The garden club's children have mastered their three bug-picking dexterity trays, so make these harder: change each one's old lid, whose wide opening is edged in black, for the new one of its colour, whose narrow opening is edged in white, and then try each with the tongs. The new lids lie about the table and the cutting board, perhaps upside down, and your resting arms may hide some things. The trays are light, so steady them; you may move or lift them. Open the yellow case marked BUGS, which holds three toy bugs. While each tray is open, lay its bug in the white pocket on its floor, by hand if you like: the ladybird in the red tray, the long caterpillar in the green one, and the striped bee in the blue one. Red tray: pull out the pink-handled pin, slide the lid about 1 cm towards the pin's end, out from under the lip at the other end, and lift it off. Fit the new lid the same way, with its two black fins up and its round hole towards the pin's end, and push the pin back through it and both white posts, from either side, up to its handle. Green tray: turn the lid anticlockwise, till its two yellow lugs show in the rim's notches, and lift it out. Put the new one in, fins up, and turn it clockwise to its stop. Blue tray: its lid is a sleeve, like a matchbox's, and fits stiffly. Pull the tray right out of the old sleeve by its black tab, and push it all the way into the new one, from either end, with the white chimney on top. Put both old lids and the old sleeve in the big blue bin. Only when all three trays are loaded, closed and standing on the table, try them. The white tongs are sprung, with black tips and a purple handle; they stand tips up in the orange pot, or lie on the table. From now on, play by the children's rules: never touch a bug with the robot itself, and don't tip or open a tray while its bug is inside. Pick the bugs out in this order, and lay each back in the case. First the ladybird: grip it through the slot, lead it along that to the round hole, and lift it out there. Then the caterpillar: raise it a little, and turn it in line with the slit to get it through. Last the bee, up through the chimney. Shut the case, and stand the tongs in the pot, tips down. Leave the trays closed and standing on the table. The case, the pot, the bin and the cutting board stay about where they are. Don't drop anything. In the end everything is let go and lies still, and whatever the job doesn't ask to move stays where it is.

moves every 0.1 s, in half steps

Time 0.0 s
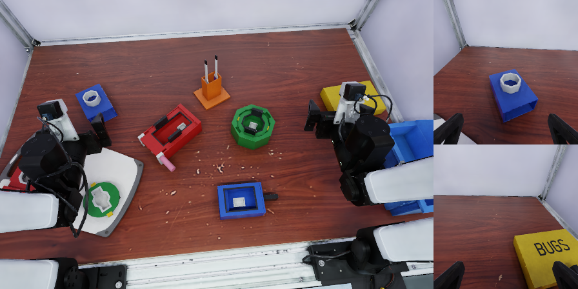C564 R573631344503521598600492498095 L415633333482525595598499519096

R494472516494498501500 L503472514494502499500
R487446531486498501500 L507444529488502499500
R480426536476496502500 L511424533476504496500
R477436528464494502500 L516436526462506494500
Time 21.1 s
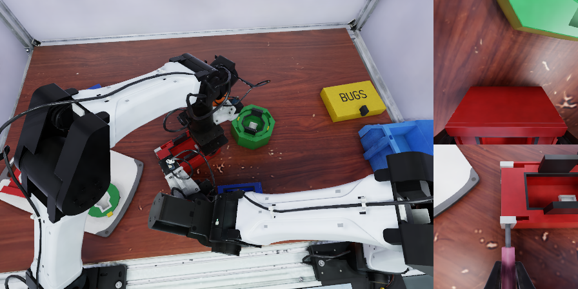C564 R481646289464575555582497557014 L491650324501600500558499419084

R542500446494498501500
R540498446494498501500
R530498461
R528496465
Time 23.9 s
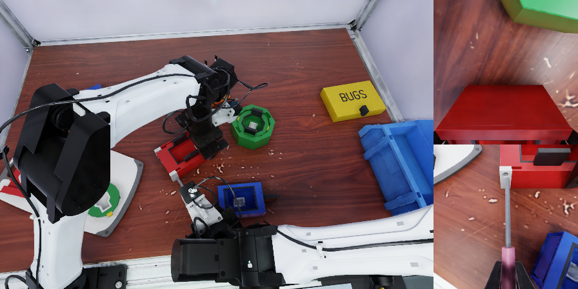C564 R490642275464577553582499557013 L490651323500600499558499419094

R436460500494502503490 L507416507517500486500
R432488497492500499504 L509400507522500484500
R436524494490498495500 L511422509517500486500
R446542493491498493500 L508456505509500493500
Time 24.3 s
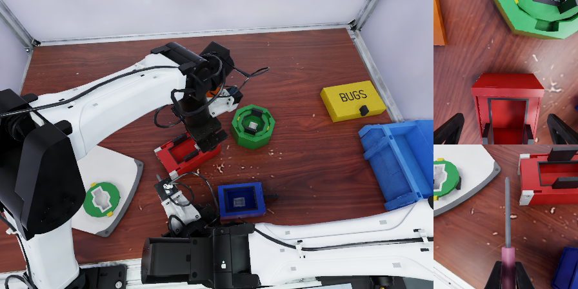C564 R480638274462576552582501557013 L491639324507599508558502419094

R454540494490498497490 L504482500
R460528494490498501490 L504490500
R464522496490498503504 L506490503
R466522497491498505500 L506490503
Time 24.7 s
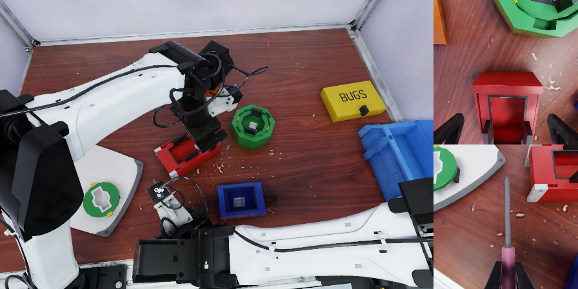C564 R477642274464578551582500558013 L490639324506600507558502419094

R468524497491498505490 L508490503
R472526497494498503490 L508490505
R474526497494498503504 L508490505
R474526497494500503500 L506492505
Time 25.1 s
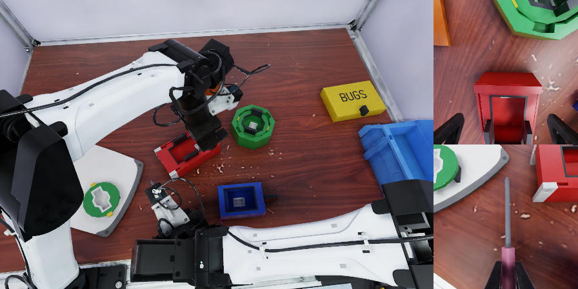C564 R475645273463578550582501558013 L491638324507599508558502419094

R476528498494498501490 L504496500
R478524498494498501490
R480518498494498501504
R482512498494498503500
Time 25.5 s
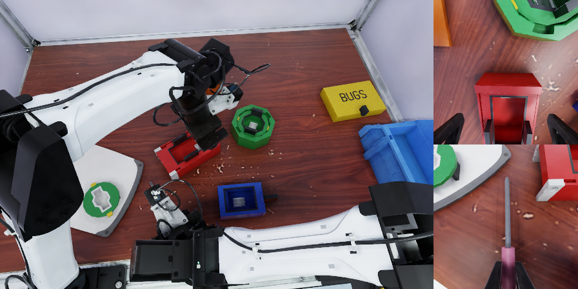C564 R475647273463578550582501558013 L491638324507599508558502419094

R482512498494498501490
R484512498494498501490
R486512499494498501504
R486510499494498501500
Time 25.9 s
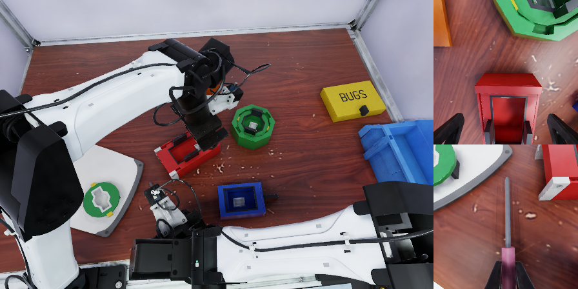C564 R474648273463579549582502558013 L491638324507599508558502419094

R488502497496500502490
R490498497
R494498497500500502504
hold
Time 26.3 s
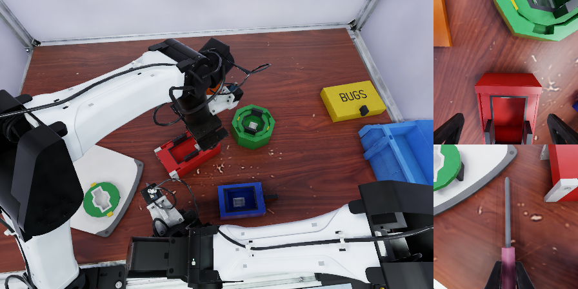C564 R472648273462579548581504558013 L491638324507599508558502419094

R504502500500500498490
R504502500
R504504500500500498504
R504502500
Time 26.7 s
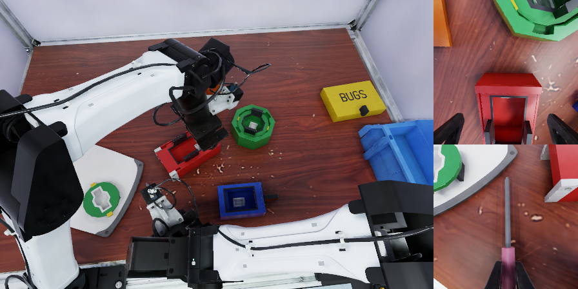C564 R472648273462579548581504558013 L491638324507599508558502419094

R504502500500500498490
R504502500
R504502500
R504502500
R504510496500500496490
R505516494
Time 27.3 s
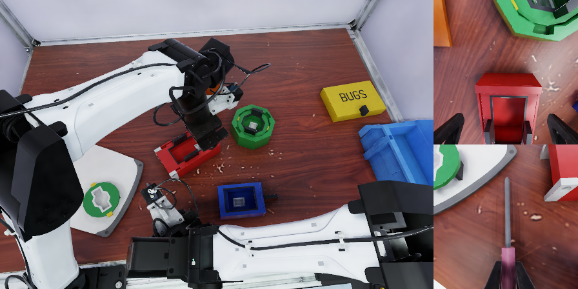C564 R472648273463579548582504558013 L491638324507599508559502419094

R503520494501498494490
R502518496
R500518496500500496490
R500516496500500496490
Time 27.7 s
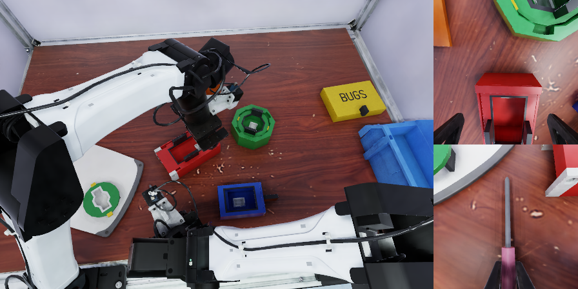C564 R473652273465581548582501558013 L491638324507599508559502419094

R498516496
R496508496
R496502498
R496502496
R496502496
R496502496
R496502498
R496502498
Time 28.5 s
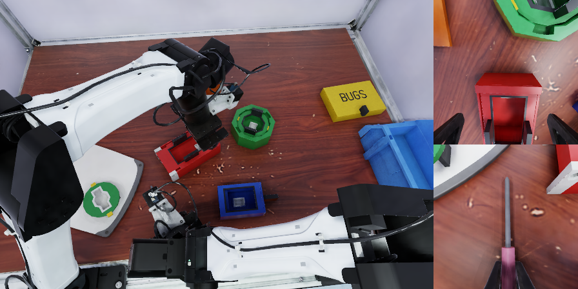C564 R473653273466581548582500558013 L491638324507599508559502419094

R496502498
R498502498
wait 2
R502500502
R503500506498502498490
R503500506500502498517
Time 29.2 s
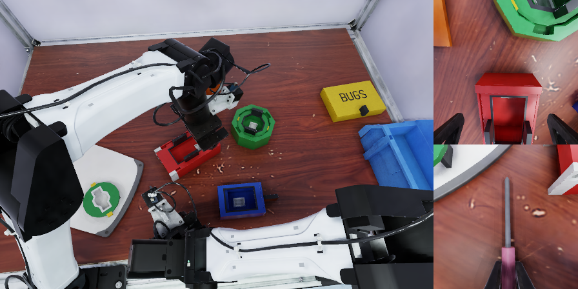C564 R473653273466581548582500558014 L491638324507599508559502419094

R503500506500500498517
R503500506500500498514
R503496506
R503494506
R503494506
R502494504
R502496502
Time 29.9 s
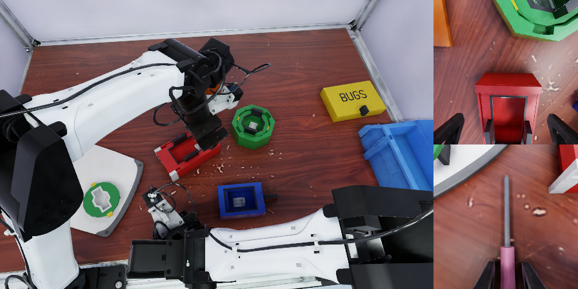C564 R473654273466581548582500558029 L491638324507599508559502419094

R502494502
R500494500
R500494500
R500494500
R500494500
R500494500
R500496500
R500496500
R500496500
R500496502
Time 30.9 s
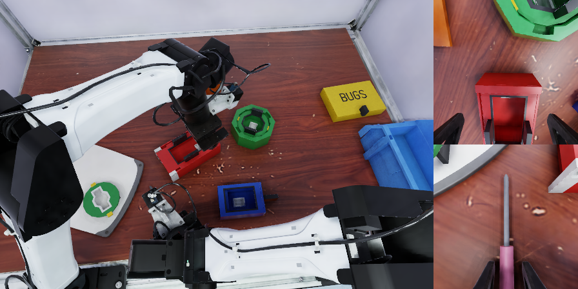C564 R473654273467581548581499558029 L491638324507599508559503419094

R498496500
R498496500
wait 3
L492478503502498498500
L483454506502494498500
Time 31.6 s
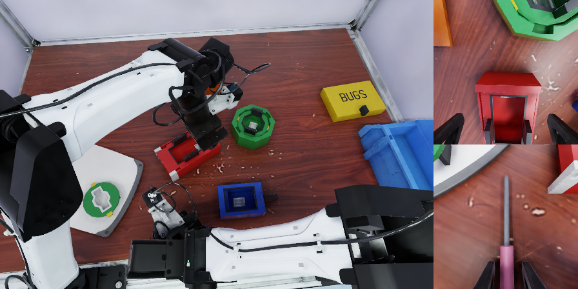C564 R473653273466581548581499558029 L491636324507599508559503419094

R503474488497500508500 L459430512505484494500
R508448477496498516500 L434418516507476495500
R512436475496498520500 L400422512507464493500
R514442475496498518500 L383430509507458493500
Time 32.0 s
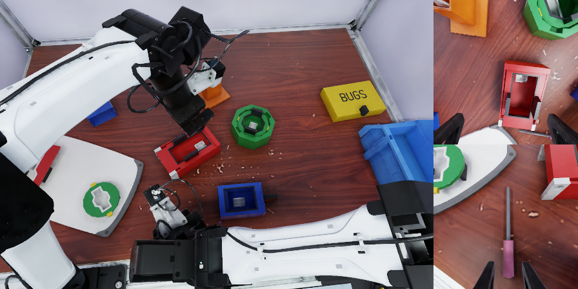C564 R474644271459578547581507559029 L480622328511598516569505428094

R509468495498494502500 L372446497507454493500
R507488515501490486500 L364462489507452493500
R502494542503470466506 L365480479507448491500
R492486563505454454506 L368486475509446489500
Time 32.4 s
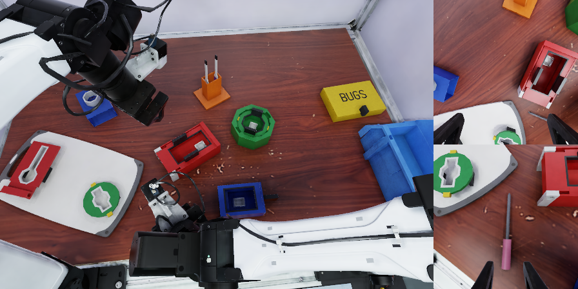C564 R474638274459580544577504564033 L457612325509596525586505449094

R490484579503434446508 L374494472513446489500
R498496578502420438505 L382498472517446490500
R517512574499406434507 L404506476515454489500
R527518571494398435500 L420512480515460491500
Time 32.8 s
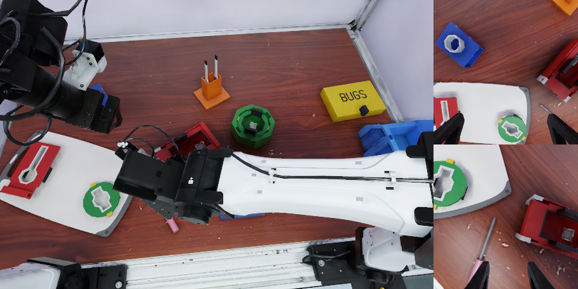C564 R472631292465587534553488584041 L437610318505594535597503476094

R537516570489392445506 L454514495511474493500
R540510568487388452500 L481518506504488496500
R546508565483384464507 L498514516
R548508561482382474506 L500516516
